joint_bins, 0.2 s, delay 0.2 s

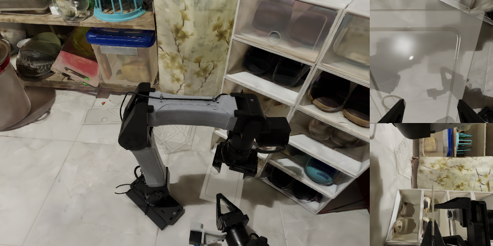R joints 92 102 30 70 32 -90, 78 119 167, 51 86 -1, 0 1 100, 2. L joints -47 82 77 -85 1 -72, 160 138 178, -1 -1 -100, 42 -91 0, 69. Camera -196 5 786, 50 45 -74, 67 -74 0

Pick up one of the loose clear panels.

128 128 128 128 128 128 0 127 127 127 128 127 127 224
